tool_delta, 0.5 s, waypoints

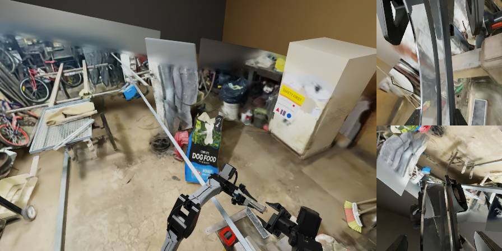R 323 792 410, -43 45 78, -63 48 -62, 67. L 307 846 474, 84 23 -49, -51 62 -59, 32. Camera 1067, 0 62 78, 100 0 0

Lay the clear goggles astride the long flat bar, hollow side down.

R501500501500500500499 L500499500500500500493
